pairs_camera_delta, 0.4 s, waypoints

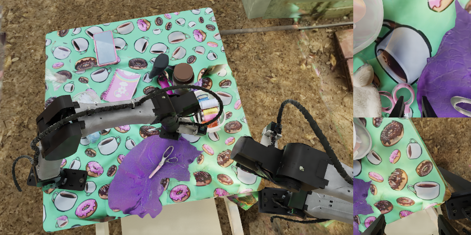R 220 129 663, 0 11 99, 92 38 -4, 67. L 0 53 816, 18 36 92, -22 92 -32, 24. Camera 810, -1 -33 -94

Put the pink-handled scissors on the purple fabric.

R: position x=+0 y=+0 z=+0 rotation rx=+0.3 ry=+0.5 rz=+0.1 grip=+1 | L: position x=-2 y=+4 z=+11 rotation rx=-0.1 ry=-0.9 rz=+0.1 grip=-1
